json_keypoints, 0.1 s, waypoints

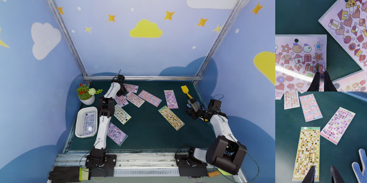R 304 -322 151, 61 44 -66, 58 -82 -1, 28. L 561 211 18, 27 0 -96, 52 -84 15, 9. Camera -123 65 893, 64 -1 -77, 0 -100 1
{"right": {"points": [231.4, -374.4, 230.2, 290.4, -302.2, 151.1, 318.2, -341.5, 150.5]}, "left": {"points": [528.5, 211.2, 133.4, 568.8, 199.3, 20.1, 553.7, 223.5, 15.9]}}

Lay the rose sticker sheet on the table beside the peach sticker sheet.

{"right": {"points": [231.2, -374.9, 229.9, 290.1, -302.0, 151.2, 317.8, -340.8, 150.5]}, "left": {"points": [529.4, 213.1, 138.0, 568.3, 205.7, 24.3, 556.8, 224.1, 21.2]}}
